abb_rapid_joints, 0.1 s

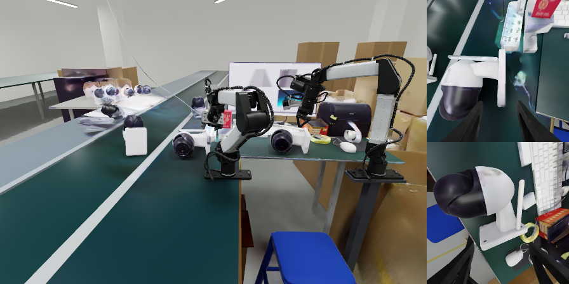R joints 50 93 83 -64 12 -20, 253 -63 167, 34 7 -94, 88 -37 29, 87. L joints 23 43 38 -44 2 16, 215 398 140, 61 23 -76, 18 -97 -16, 55. Camera -857 344 489, 93 3 -37, 3 -100 0
T_ROB_R: MoveAbsJ [49.7,93.0,82.9,-63.8,12.0,-20.5], vmax, fine, tool0;
T_ROB_R: g_MoveTo 86.7;
T_ROB_L: MoveAbsJ [23.4,42.9,37.5,-44.2,1.6,16.0], vmax, fine, tool0;
T_ROB_L: g_MoveTo 54.7;

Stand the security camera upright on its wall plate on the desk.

T_ROB_R: MoveAbsJ [42.0,101.8,95.3,-71.1,1.4,-38.5], vmax, fine, tool0;
T_ROB_R: g_MoveTo 87.5;
T_ROB_L: MoveAbsJ [23.6,42.7,37.6,-44.4,1.7,16.2], vmax, fine, tool0;
T_ROB_L: g_MoveTo 54.3;
